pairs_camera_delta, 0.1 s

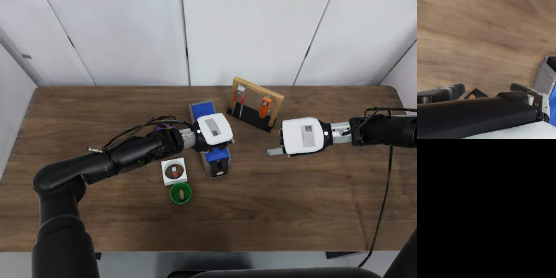R 214 26 766, -5 31 95, -97 23 -13, 65, tips -50 115 172, -46 197 168, -39 123 101, -55 122 97, -76 121 92. L 21 28 820, 1 43 90, 97 -24 11, 18, tips 28 138 174, 26 172 173, 27 120 107, 46 120 106, 66 124 106. Camera 828, 0 -47 -88

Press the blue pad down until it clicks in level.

R: position x=+0 y=+0 z=+0 rotation rx=+0.0 ry=+0.0 rz=+0.0 grip=+8 thumb thumb_x=+0 thumb_y=+1 thumb_z=+0 index index_x=+0 index_y=-1 index_z=+0 little little_x=+0 little_y=+0 little_z=+0 | L: position x=-6 y=+9 z=+9 rotation rx=-1.0 ry=-1.1 rz=+0.4 grip=-2 middle middle_x=+0 middle_y=+0 middle_z=+0
